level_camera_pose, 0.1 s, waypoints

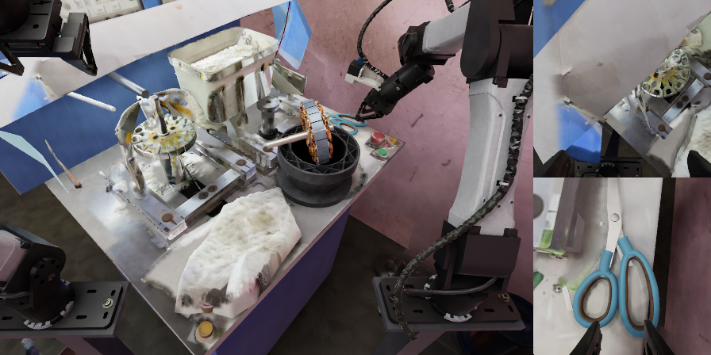R 253 461 691, -45 84 30, 54 -1 84, 36. L -279 191 391, -3 89 46, 100 2 3, 93. Camera 506, 0 71 70, 100 -1 0
R563615423455584530554499584036 L430548348497589546600502503093

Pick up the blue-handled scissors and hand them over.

R562615422453583528553501585036
